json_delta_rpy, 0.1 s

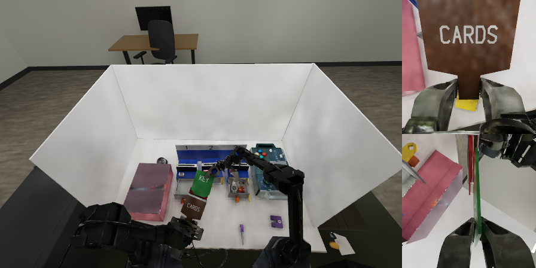R 321 45 241, -50 81 -29, -55 -4 84, 3. L 141 132 128, 55 3 -83, -29 -93 -22, 30. Camera -123 36 1010, 69 4 -72, 3 -100 -3

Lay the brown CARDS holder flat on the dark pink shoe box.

{"right": {"position": {"x": -1.4, "y": 0.7, "z": -0.6}, "grip": 0.00}, "left": {"grip": 0.23}}
